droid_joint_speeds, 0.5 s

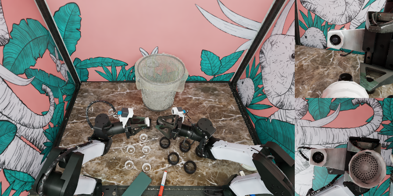R joints 40 80 29 58 -35 95, 241 12 257, 27 96 9, -1 10 -100, 67. L joints -19 77 24 57 63 -7, 259 83 234, 22 -98 4, -97 -21 7, 34. Camera -141 64 890, 64 0 -77, 1 -100 0

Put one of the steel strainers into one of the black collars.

[0.00, 0.00, 0.00, 0.00, 0.00, 0.00, 0.27, 0.00, 0.01, 0.01, 0.00, 0.01, 0.00, 1.00]
